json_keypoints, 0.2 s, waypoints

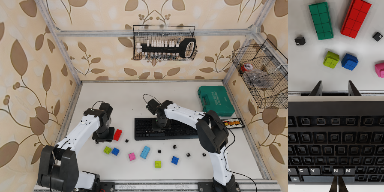R 314 -33 41, 6 2 -100, 2 -100 -1, 1. L 218 261 103, -2 0 -100, -1 -100 0, 36. Camera -123 52 905, 63 1 -78, 0 -100 -1
{"right": {"points": [305.8, -35.2, 161.0, 313.3, -22.5, 41.5, 313.8, -43.9, 41.1]}, "left": {"points": [220.1, 261.0, 223.4, 217.5, 233.3, 103.3, 217.9, 289.6, 103.5]}}

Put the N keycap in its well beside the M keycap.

{"right": {"points": [306.2, -34.5, 145.1, 312.4, -23.9, 25.3, 312.8, -44.4, 25.2]}, "left": {"points": [220.0, 261.0, 223.4, 217.6, 233.5, 103.3, 217.9, 289.4, 103.5]}}
